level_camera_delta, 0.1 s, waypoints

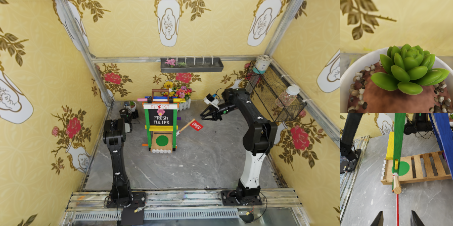R 181 626 507, -90 42 -12, 0 27 96, 31. L -324 840 760, -5 27 96, 100 1 5, 81. Camera 889, -1 76 65, 100 1 0

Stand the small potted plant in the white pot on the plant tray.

R500499500499499499501 L501488496501500500495
